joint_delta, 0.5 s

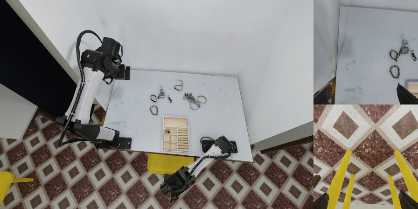R joints 128 193 99 -4 6 -49, -167 -77 311, 15 -5 -99, 5 100 -4, 92. L joints -16 78 100 -86 -7 -14, 273 257 1047, 46 0 -89, 1 -100 0, 92. Camera -191 43 1635, 46 2 -89, 4 -100 -1

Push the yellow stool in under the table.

R433499447512615447501
